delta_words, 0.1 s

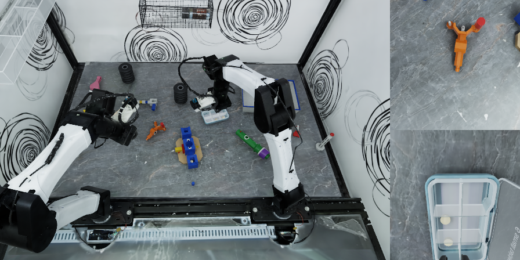R 113 789 601, 0 100 2, -30 -2 95, 13. L -214 708 436, 24 87 44, 88 1 -48, 50. Camera 860, 2 85 53, 100 -3 0

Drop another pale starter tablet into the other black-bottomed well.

R right 1 down 24 near 7 tipnear 1 close 1 L tipaway 0 open 1
